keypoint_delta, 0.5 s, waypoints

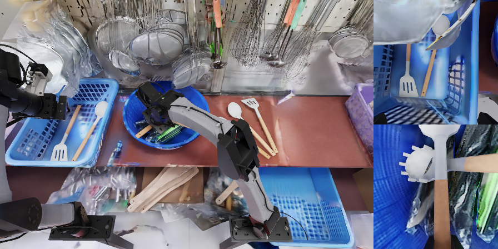R -115 709 481, -25 90 35, 66 43 -61, 16. L -395 519 397, -2 87 48, 100 3 0, 92. Camera 825, 1 83 56, 100 -2 0

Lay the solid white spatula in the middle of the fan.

R559404390502501498488486531 L500500500
